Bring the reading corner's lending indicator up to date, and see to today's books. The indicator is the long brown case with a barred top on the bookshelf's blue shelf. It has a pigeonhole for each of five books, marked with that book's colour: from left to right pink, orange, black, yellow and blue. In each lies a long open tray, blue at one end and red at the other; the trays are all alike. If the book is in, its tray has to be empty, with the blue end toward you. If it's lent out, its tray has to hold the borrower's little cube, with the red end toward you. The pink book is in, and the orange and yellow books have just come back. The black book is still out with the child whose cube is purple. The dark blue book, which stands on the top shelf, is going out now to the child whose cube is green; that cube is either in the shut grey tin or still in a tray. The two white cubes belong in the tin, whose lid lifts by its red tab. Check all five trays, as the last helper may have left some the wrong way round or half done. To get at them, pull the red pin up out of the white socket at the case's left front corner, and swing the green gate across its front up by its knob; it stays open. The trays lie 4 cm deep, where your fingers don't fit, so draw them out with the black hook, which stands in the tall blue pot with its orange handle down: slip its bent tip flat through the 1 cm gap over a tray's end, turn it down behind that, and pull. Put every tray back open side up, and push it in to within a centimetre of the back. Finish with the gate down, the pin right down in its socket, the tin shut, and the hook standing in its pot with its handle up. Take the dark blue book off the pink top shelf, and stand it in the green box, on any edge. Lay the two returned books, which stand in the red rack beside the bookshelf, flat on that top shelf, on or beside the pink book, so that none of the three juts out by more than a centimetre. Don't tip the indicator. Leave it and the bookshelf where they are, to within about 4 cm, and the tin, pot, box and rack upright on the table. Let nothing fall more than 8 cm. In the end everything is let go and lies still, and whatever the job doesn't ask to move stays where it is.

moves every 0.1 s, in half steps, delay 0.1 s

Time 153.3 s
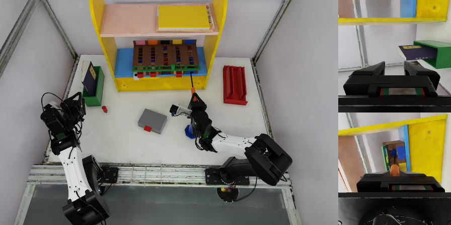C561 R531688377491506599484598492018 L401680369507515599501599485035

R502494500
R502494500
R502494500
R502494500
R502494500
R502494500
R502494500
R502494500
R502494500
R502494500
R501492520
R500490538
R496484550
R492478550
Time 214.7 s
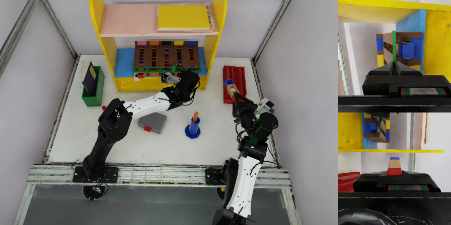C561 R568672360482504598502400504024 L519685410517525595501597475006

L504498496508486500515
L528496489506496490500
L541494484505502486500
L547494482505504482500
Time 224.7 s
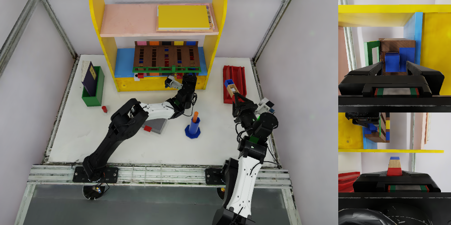C561 R568672360482504598502400504024 L523695416517499599502600501043

L500494500
L500496500
L500494500
L500494500
L500494500
L500494500
L500494500
L500494500
L500492500502500500495
L500488500502500500495
L500488500502500500495
L500490500502500500495
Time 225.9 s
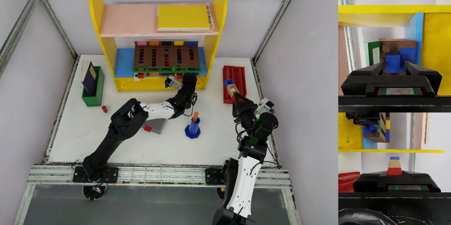C561 R568672360482504598502400504024 L523694416517499599503600501038

L500492500502500500495
L498492500502500500495
L498492500502500500495
L500494498502500500495
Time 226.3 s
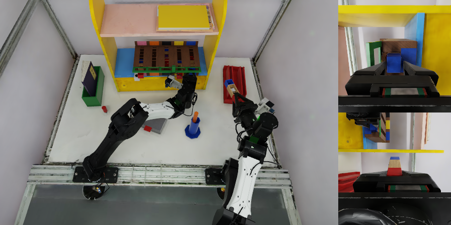C561 R568672360482504598502400504024 L523694416517498599503600501031

L500492498502500500495
L500492498502500500495
L500492498502500500495
L500494498500500500495
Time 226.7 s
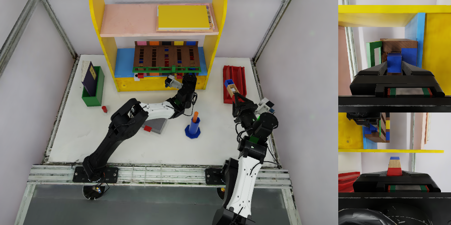C561 R568672360482504598502400504024 L523694416517498599503600501024

L500496498500500502495
L500496498500500502495
L500496498500500502495
L500494490500500502508
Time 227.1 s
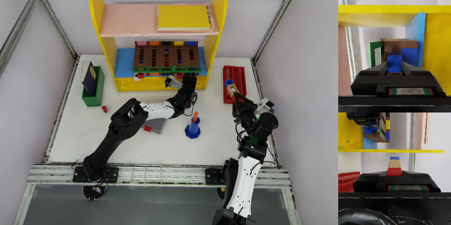C561 R568672360482504598502400504024 L523694416517498599503600501023

L499492480
L499490472
L498490464
L496488460
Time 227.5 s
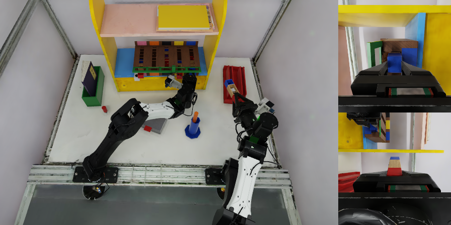C561 R568672360482504598502400504024 L523694416517498598503600502024

L498486456
L496486466
L495486474
L495486480500498500523
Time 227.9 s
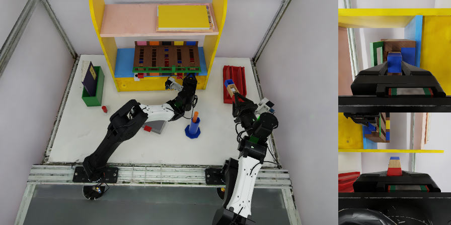C561 R568672360482504598502400504024 L523694412517498598502600501024

L495486482500498500523
L495484482500498500513
L493484484
L491484484
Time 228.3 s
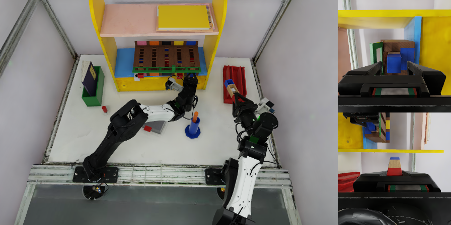C561 R568672360482504598502400504024 L524694412518499598502600501046

L491484484
L492486490
L492490496
L492492500
L496496502
L496498506
L496500510
L494500510
L494502508
L496502506
L498500506
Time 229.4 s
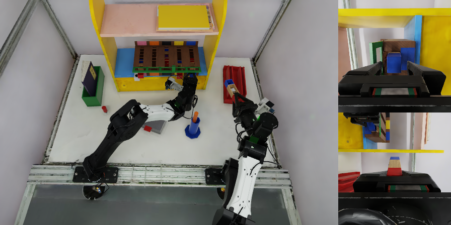C561 R568672360482504598502400504024 L523694413517499598502600501046

L498500506
L496500504
L496500504
L496500504
L496500504
L496500504
L496500504
L496500504
L496500504
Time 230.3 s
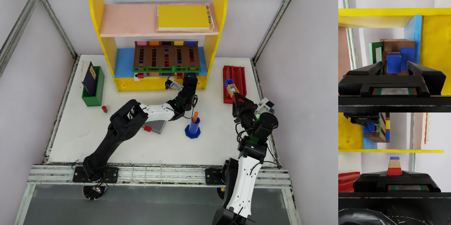C561 R568672360482504598502400504024 L523694413517499599502600501046

hold
hold
hold
L502498498
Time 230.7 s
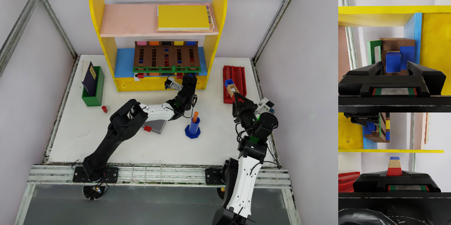C561 R568672360482504598502400504024 L523694414517499599502600501046

L502500502
L502500508
L503500514
L501500516
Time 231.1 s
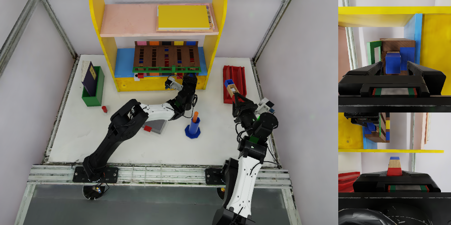C561 R568672360482504598502400504024 L523695414517498599502600501046

L499500512
L498498508
L500492504500502500495
L500488502500502500495
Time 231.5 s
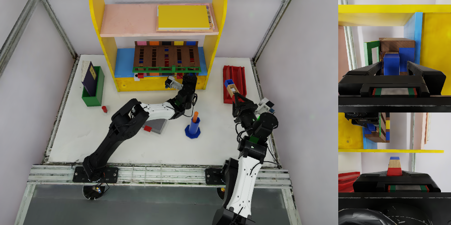C561 R568672360482504598502400504024 L523695416516498599503600501045

L500490502500502500490
L502492500500502500490
L502494500500502500490
L502496498500502502490
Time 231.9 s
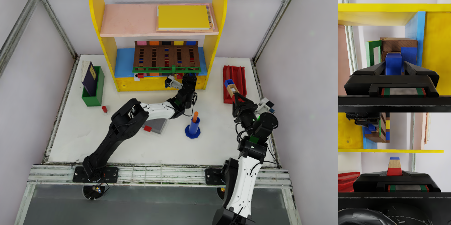C561 R568672360482504598502400504024 L523694416516498599503600502032

L502498498500502502490
L502498498500504502490
L502498498498502502490
L502498498498502502495
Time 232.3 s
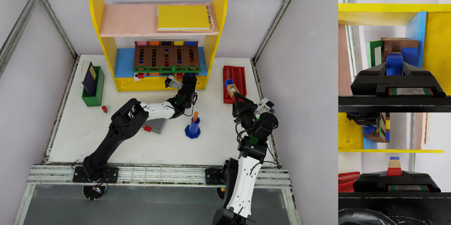C561 R568672360482504598502400504024 L523694416516497599503600502024

L502498496500502502495
L503496478498502502495
L504492458498502502505
L503488440494502502500
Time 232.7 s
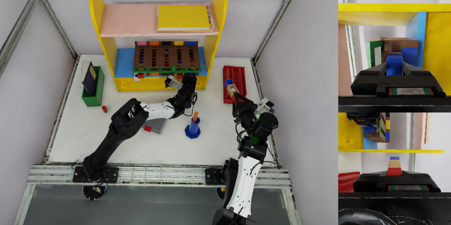C561 R568672360482504598502400504024 L523694416516497599504600502023

L501484428490502502500
L500478422482502503500
L498474422478502501500
L496474416478502499500
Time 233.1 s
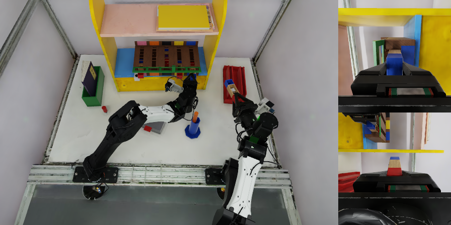C561 R568672360482504598502400504024 L523693408515501599502600498023

L494478408482502499500
L479486401486502501500
L465492399490502500500
L460490410494502500500
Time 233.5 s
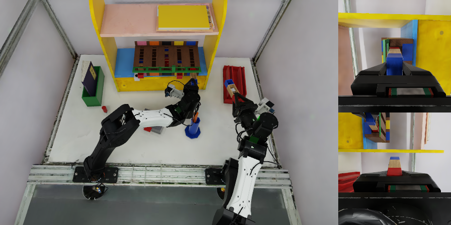C561 R568672360482504598502400504024 L523690398516508598503600492024

L439486427
L421484440502496498500
L430484459504494496500
L428482465508494494500
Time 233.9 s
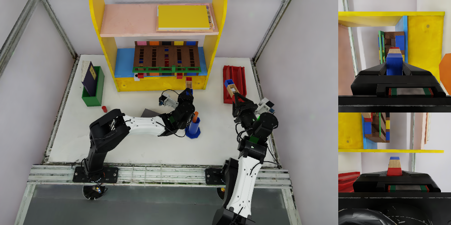C561 R568672360482504598502400504024 L515691385519511597499599488024

L424482467510496494500
L431486471508498496500
L425480473510498496500
L419478476512498493500
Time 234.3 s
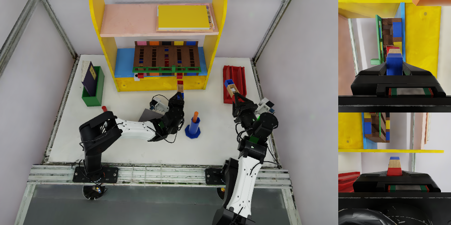C561 R568672360482504598502400504024 L506693381518509598500600491024

L423484478510498496500
L421484476510498496500
L421484474510500496500
L423490474510500498500
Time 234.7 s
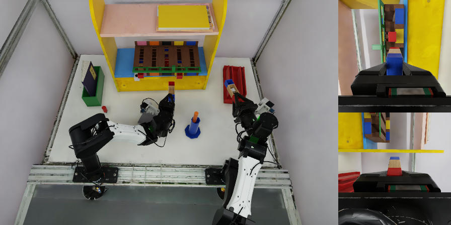C561 R568672360482504598502400504024 L496693379517506598501600494024

L421490478510500498500
L419490478510502496500
L425492477510502498500
L446488504508504498500
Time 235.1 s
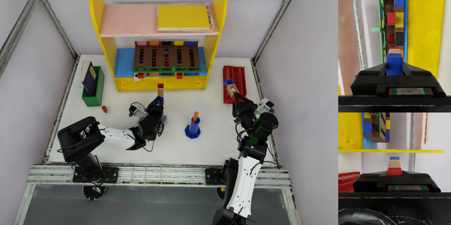C561 R568672360482504598502400504024 L481694376515502599501600498024

L469486527508504498500
L480490537506506498500
L491498520502506500500
L503502516500508502500
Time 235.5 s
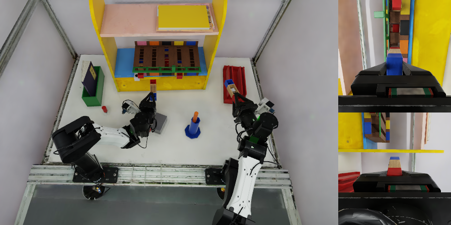C561 R568672360482504598502400504024 L475693381513498599503600501024

L509500514500508502500
L507498520500506502500
L505498518500506502500
L505498514500506502500
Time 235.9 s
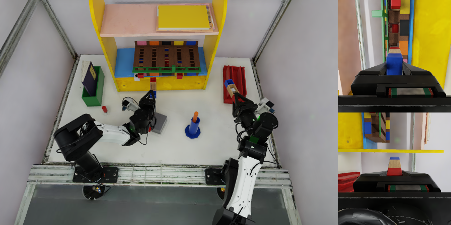C561 R568672360482504598502400504024 L475693384514499599503600501024

L505500512
L507500514
L507500514
L504500508
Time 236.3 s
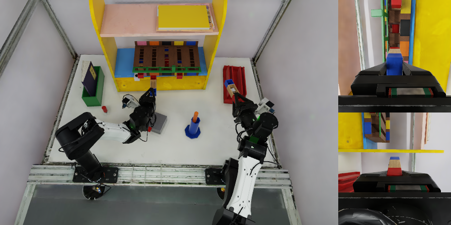C561 R568672360482504598502400504024 L475693387515498599503600501024

L504500500
L504500496
L504500496
L504500496
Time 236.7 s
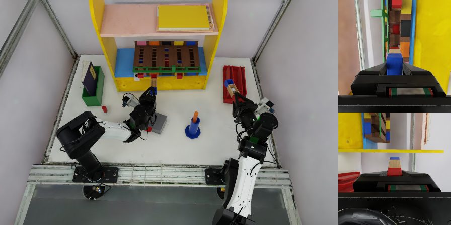C561 R568672360482504598502400504024 L475693388516498599503600501024

L502500496
L502500496
L502500496
L502500496
L502500496
L502500496
L500500496
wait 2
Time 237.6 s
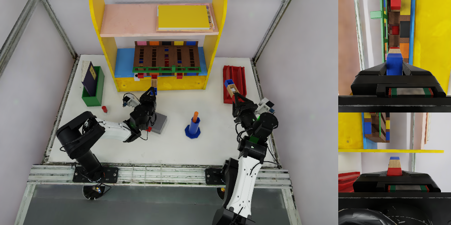C561 R568672360482504598502400504024 L475693388517499599502600501024

L498498496
L496498510
L497496520
L495496528
L501498526502500500500
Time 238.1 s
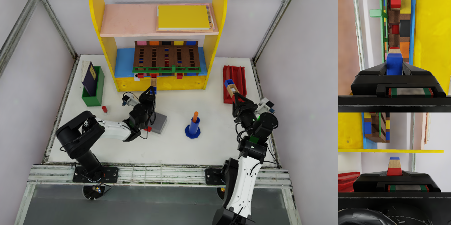C561 R568672360482504598502400504024 L474692390516498599502600501024

L505506522
L505510518
L505502518
L503496520
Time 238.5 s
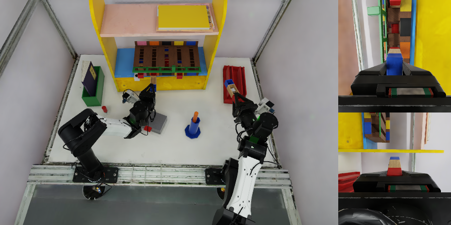C561 R568672360482504598502400504024 L474693393516499599502600501024

L505498520
L503500514
L504504508
L504502502
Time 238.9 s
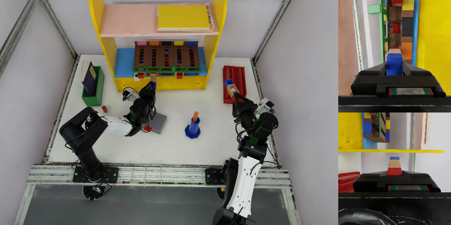C561 R568672360482504598502400504024 L474692396516498599502600501023

L504502502
L502502502
L502502502
L502502502
L502502502
L502502502
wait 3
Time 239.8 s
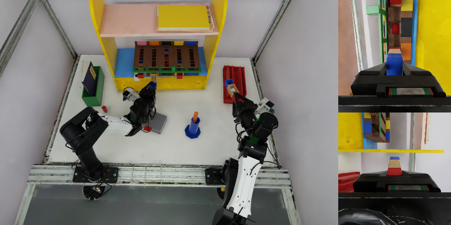C561 R568672360482504598502400504024 L475693396516499599502600501023

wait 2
L500498508
L501498516
L499498524
L499498526
L500502538
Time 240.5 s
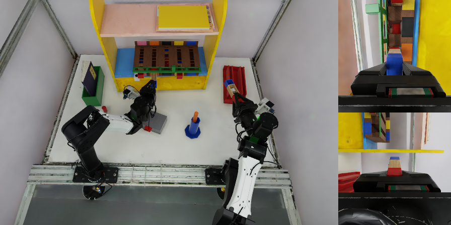C561 R568672360482504598502400504024 L475692399516498599502600502023

L500506552
L501510560
L501512560
L502512550
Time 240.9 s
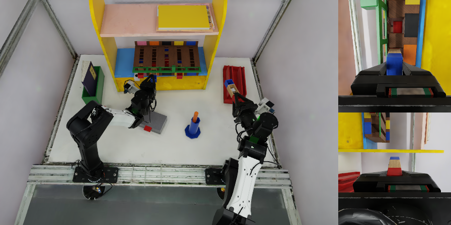C561 R568672360482504598502400504024 L474692408515497599503600503023

L502512542
L503512524
L502512510
L502514502496502504519
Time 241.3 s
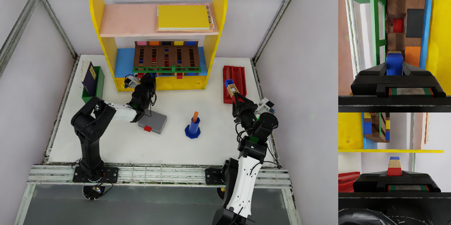C561 R568672360482504598502400504024 L474692414516496599504600503023

L502512500496500504519
L502512500496500502513
hold
hold
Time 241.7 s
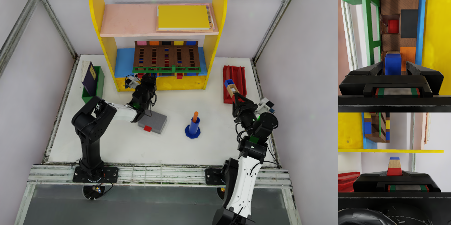C561 R568672360482504598502400504024 L475694414516498599502600501042

L500496498
L495494470
L489492442
L500492418
L514484405
L516480423
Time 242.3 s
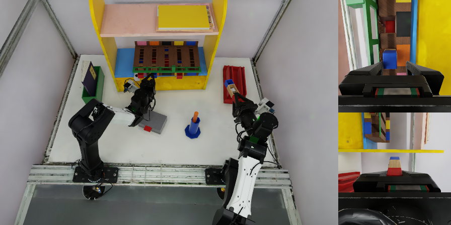C561 R568672360482504598502400504024 L474696409517500598501600500042

L527490443
L540498458500492498500
L548502466498492500500
L565506467498494500500
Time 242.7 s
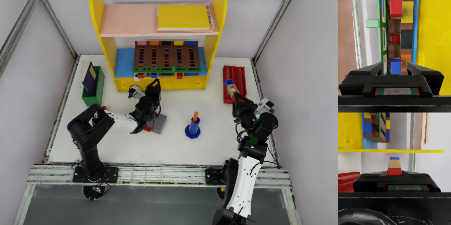C561 R568672360482504598502400504024 L481693399520498598502600502042

L567516471496494502500
L561524473494492504500
L553526486494492504500
L544522498494490504500
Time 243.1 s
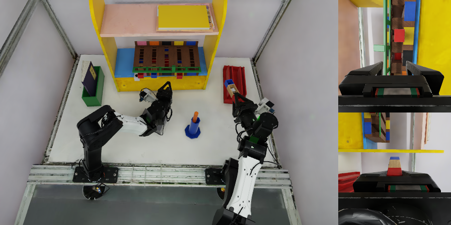C561 R568672360482504598502400504024 L496692393521496598505600504042

L536522506494492504500
L520522505494492506500
L508522510494494506500
L501522516494494506500
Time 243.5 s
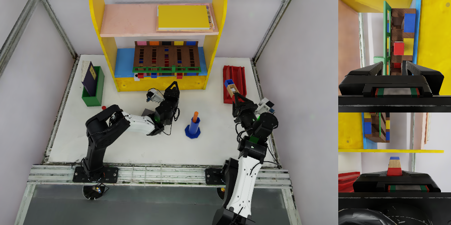C561 R568672360482504598502400504024 L502692394520495598505600504042

L503520518494496506500
L503522518494496506500
L499522520494496506500
L497522520494496506500
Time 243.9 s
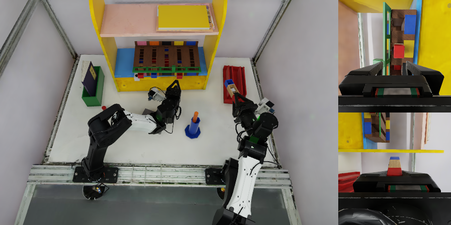C561 R568672360482504598502400504024 L504692396519495598505600504042

L499522520494498506500
L499520516494498506500
L500522508494500506500
L500522504494500506500
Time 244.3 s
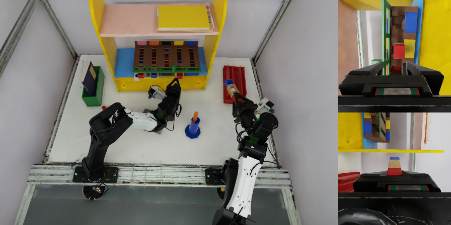C561 R568672360482504598502400504024 L504692399517495598505600504042

L502522502494500506500
L502522502494500506500
L500522500494500506500
L500522500494500506500
L500522500494500504500
L500522500494500504500
L500522500494500504500
L500522500494500504500
L500522500494500504500
L500520500494500504500
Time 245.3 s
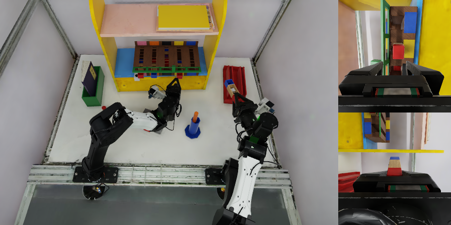C561 R568672360482504598502400504024 L504692399517496598505600504042

L500516500
L500508500
L500506500
hold
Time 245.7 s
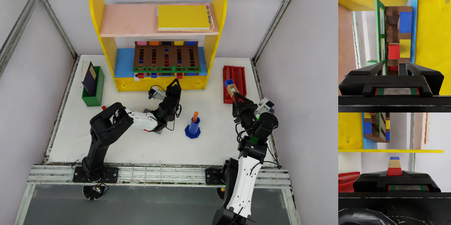C561 R568672360482504598502400504024 L504694399517498599503600502042

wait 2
L500502506
L501502512
L503500518
L503496520502502500500
L503494520
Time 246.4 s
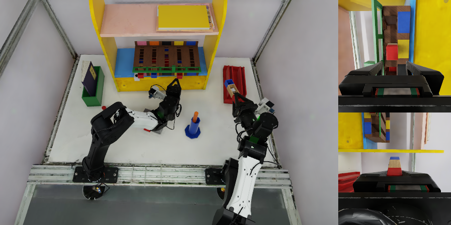C561 R568672360482504598502400504024 L504695401517499599502600501042

L503496516
L504494510
L504494504
L502494502
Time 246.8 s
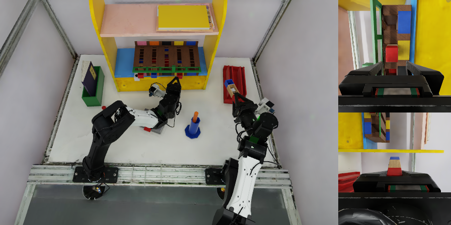C561 R568672360482504598502400504024 L504695403518498598503600501042

L502494502
L502496502
L500496502
L500496502
L500496502
L500494502
L500496502
L500496502
L500496502
L500496502
L503494516
L505494528
L503496526
L505502524
